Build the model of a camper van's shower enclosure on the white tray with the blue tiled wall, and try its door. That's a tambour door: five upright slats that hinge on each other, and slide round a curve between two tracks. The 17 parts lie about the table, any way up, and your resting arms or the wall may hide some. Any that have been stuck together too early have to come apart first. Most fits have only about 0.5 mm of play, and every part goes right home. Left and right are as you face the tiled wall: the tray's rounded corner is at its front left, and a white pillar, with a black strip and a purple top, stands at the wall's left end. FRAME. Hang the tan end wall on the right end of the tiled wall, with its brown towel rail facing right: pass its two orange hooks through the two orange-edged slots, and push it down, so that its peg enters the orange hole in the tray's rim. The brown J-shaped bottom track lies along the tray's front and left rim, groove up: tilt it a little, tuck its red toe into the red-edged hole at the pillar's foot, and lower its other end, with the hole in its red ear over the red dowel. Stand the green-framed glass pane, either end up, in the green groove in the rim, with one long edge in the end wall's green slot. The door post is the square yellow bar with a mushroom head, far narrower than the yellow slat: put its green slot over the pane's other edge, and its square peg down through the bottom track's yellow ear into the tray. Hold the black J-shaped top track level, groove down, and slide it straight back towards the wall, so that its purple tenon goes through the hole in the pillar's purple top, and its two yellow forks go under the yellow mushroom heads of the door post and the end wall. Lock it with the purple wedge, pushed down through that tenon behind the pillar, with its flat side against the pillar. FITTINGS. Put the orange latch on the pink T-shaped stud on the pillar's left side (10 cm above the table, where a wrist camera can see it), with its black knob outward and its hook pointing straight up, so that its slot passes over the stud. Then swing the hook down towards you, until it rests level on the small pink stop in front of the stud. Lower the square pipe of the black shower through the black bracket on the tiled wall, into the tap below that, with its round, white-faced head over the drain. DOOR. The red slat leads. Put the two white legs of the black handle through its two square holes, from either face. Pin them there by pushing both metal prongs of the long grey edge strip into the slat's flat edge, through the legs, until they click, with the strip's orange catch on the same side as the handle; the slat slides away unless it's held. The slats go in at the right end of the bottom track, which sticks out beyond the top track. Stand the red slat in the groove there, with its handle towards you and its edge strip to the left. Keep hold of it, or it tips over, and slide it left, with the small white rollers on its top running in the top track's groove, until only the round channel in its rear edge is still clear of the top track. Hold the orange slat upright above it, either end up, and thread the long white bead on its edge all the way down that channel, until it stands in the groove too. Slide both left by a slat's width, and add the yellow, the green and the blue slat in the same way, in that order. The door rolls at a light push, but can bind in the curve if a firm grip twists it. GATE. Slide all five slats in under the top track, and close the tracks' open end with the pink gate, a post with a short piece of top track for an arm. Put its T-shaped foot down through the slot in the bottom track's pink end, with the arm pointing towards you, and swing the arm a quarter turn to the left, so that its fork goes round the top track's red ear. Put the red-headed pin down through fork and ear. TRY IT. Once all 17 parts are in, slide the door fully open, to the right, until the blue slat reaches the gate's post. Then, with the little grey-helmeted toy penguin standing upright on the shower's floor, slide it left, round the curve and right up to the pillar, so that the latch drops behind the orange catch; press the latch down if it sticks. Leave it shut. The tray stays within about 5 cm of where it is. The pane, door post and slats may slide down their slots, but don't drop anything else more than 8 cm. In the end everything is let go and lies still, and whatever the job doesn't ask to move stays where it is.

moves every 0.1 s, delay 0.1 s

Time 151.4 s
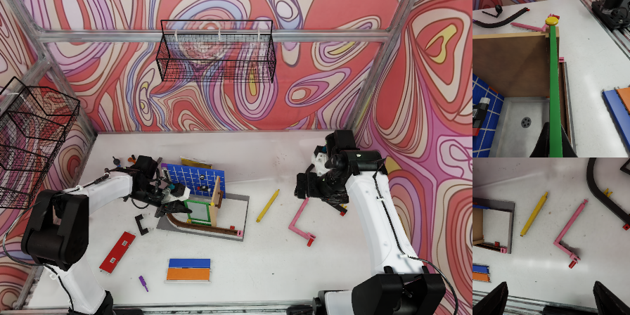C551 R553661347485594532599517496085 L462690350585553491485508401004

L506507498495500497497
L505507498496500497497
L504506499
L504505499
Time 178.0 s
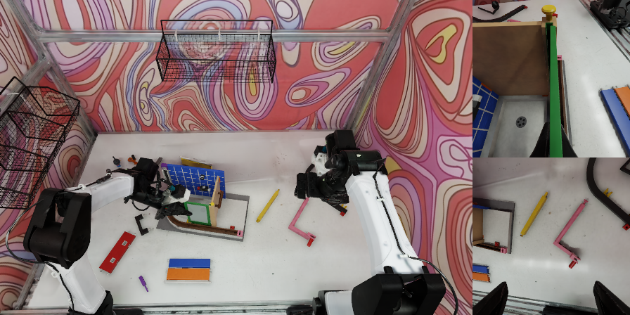C551 R553661347485594532599517496085 L462693349585552489485504401004

L506498502
L505498501
L504498501
L504499501
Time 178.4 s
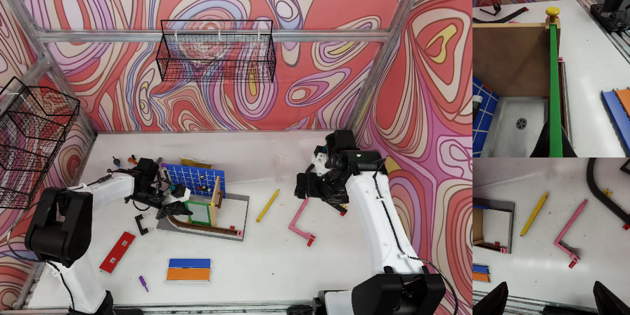C551 R553661347485594532599517496085 L463693349585551489485504401004

L504499501
L504498501
L504498501
L504498501
L504498501
L504498501
L504498501
L504499501
L502498501500500500497
L499497501500500501497
L496496502501500502497
L494496502501500504497
L491496503501500504497
L489498503502500504497
L489500502502500504497
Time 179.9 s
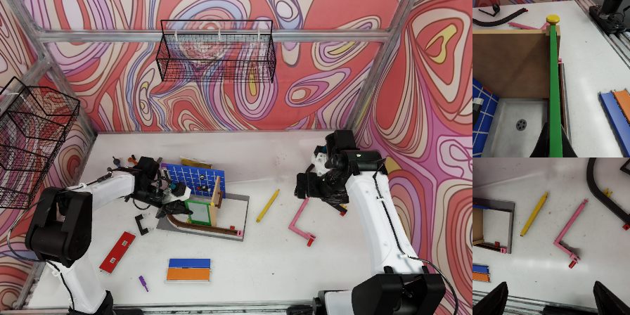C551 R553661347485594532599517496085 L463691349585552488484503401004

L489502501502500503497
L489503501502500503497
L490503501502500503497
L491503501501500503497
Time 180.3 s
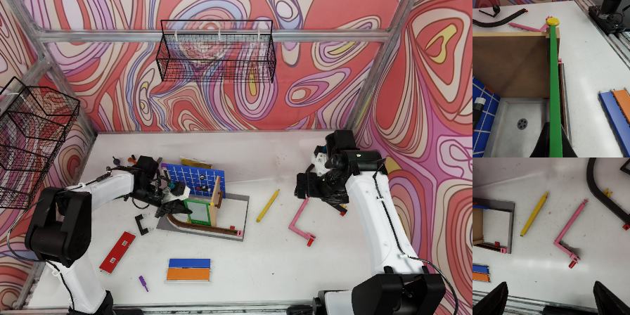C551 R553661347485594532599517496085 L462691350585552489484504401004

L491503500501500504497
L493504500500500504497
L495504498500500503497
L497503498
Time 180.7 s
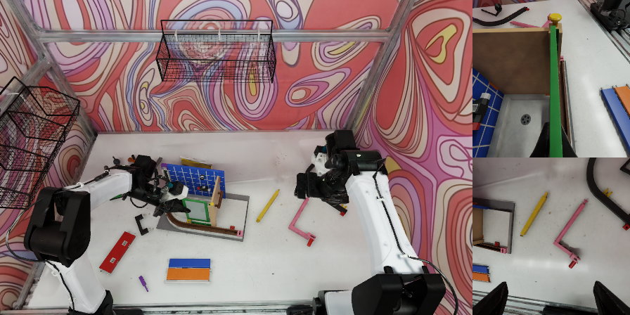C551 R553661347485594532599517496085 L460691350584554490484505401004

L498502498
L499501498
hold
hold
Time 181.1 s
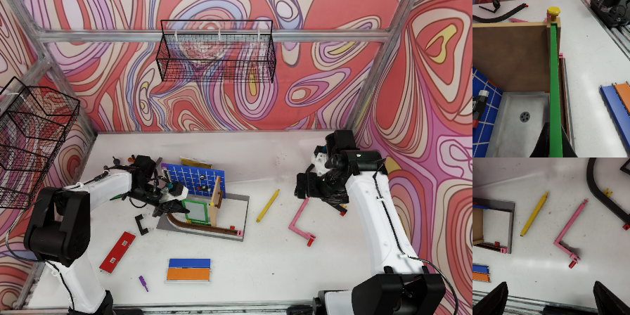C551 R553661347485594532599517496085 L460691350583554490484505401004

hold
L504501496
L507502493
L508501493
L507498496
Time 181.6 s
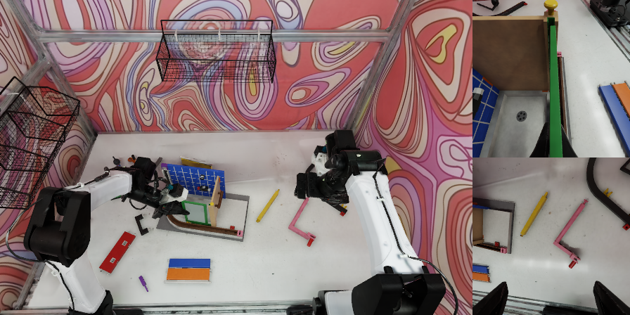C551 R553661347485594532599517496085 L460693349583554489485504401004

L506497495
L505496494
L505494495500501499497
L505492497
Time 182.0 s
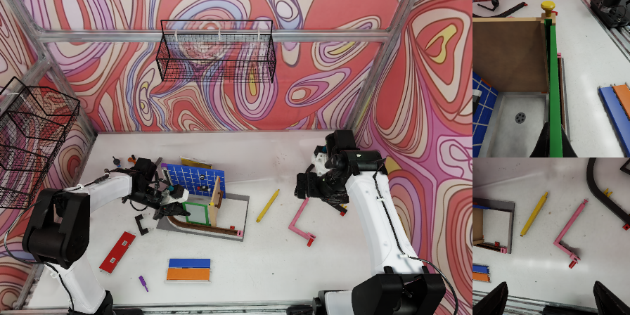C551 R553661347485594532599517496085 L461693348583554489485504401004

L505493501
L506494503
L506496504
L507499504
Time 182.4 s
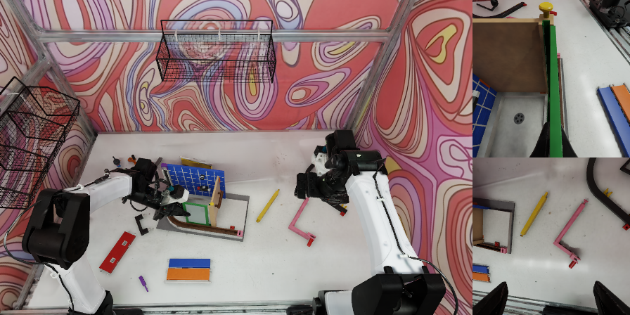C551 R553661347485594532599517496085 L461692349583554489485504401004

L506500500
L506501497
L505499496
L505497494
L505494496
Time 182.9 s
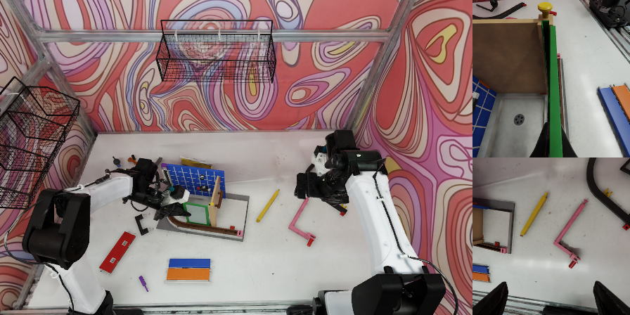C551 R553661347485594532599517496085 L461693348583554489485504401004

L506492497
L507494499
L508495502
L507496503
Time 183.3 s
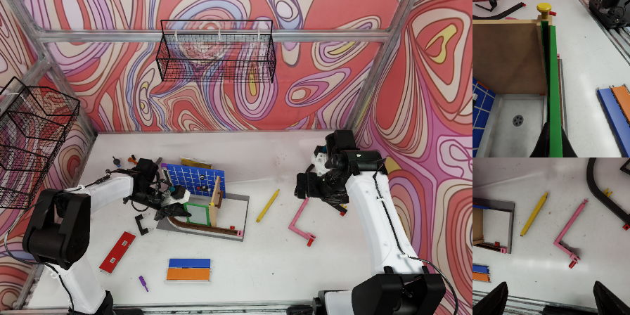C551 R553661347485594532599517496085 L462693348583554489485503401004

L507497505500500496497
L508499506500500495497
L508499506500500495497
L508498505500500495497
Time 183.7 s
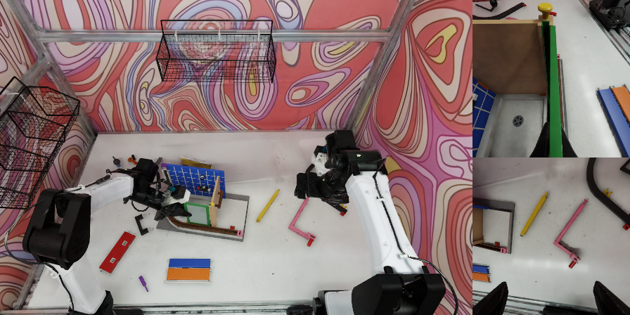C551 R553661347485594532599517496085 L462693348584553489485503401004

L508498505500500496497
L507498505500500496497
L507499505500500496497
L507498505500500496497
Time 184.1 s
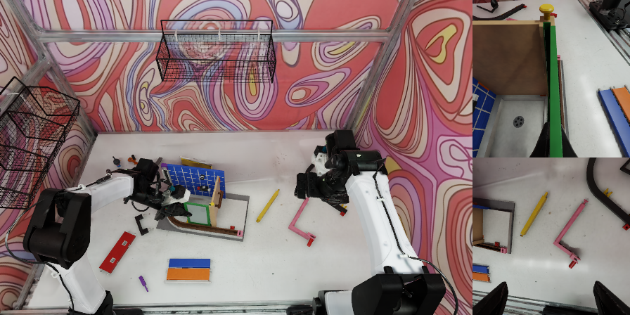C551 R553661347485594532599517496085 L462693349584553489485503401004

L506498504501500497497
L505499503
L505499502
L504499502
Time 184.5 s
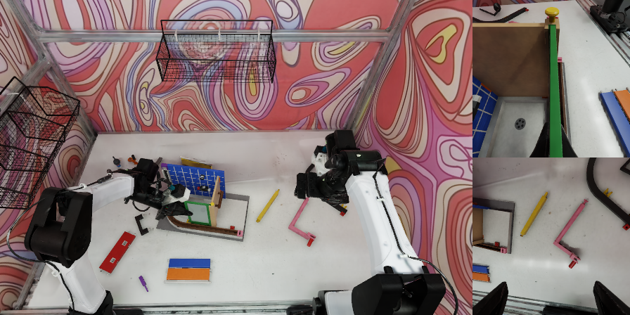C551 R553661347485594532599517496085 L463693349585551489486503401004

L504499501
L504499501
L504499501
L503499501
hold
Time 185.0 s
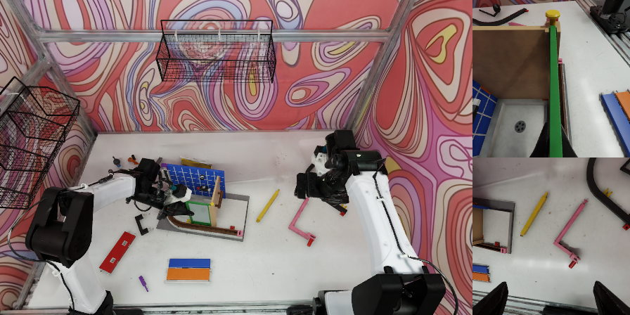C551 R553661347485594532599517496085 L464693349585551489485503401004

L499499502
L499499502
L499499501
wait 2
L500502501
L500504501
L500504501
L500504501
L500504501
L500503501
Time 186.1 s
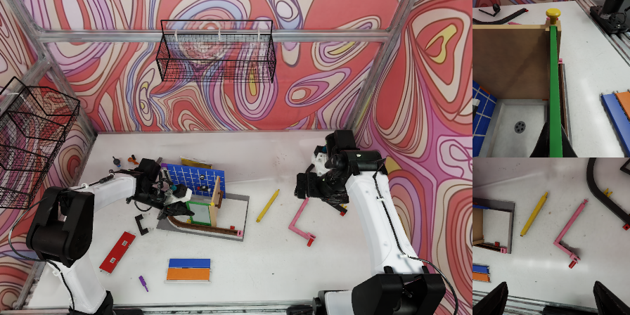C551 R553661347485594532599517496085 L464693349585551489485503401004

L500503501
L500502500
hold
hold
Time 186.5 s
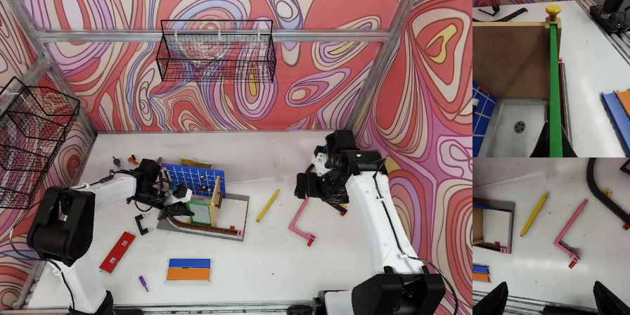C551 R553661347485594532599517496085 L464694349586550489485503401004

L500500500501500500514
L500499500500500500508
L500499499499500501505
L498500495496500501500
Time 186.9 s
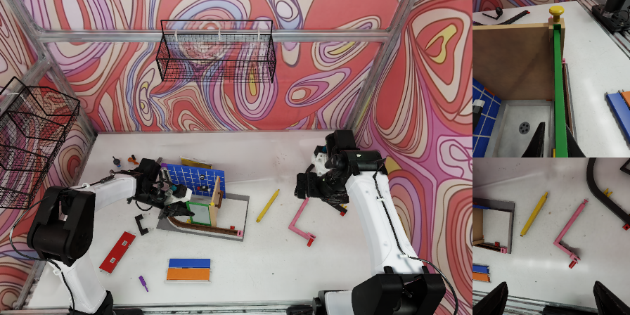C551 R553661347485594532599517496085 L464693350586550490485506401012

L498500496497500501500
L498500497497500501500
L499500496497500501500
L499500496497500501500
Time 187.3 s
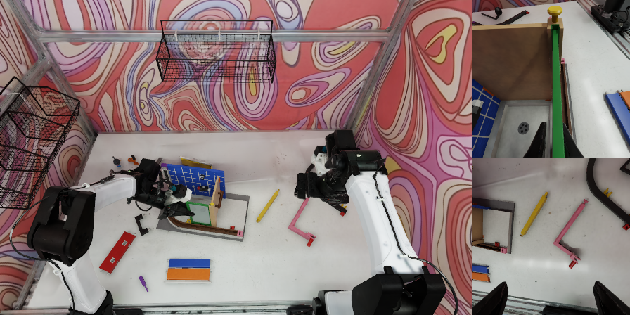C551 R553661347485594532599517496085 L464693350586550490485506401012

L499500497497500501500
L499499498
hold
hold
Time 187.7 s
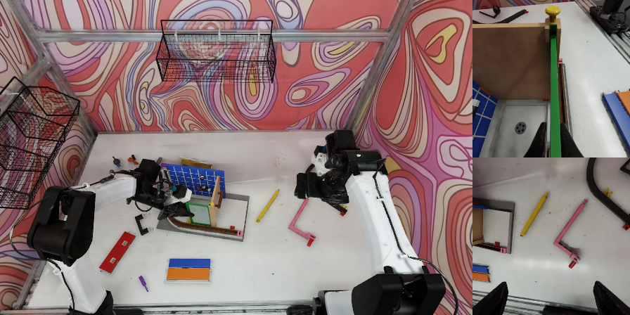C551 R553661347485594532599517496085 L464693349586550489485504401012

hold
hold
hold
L492496502
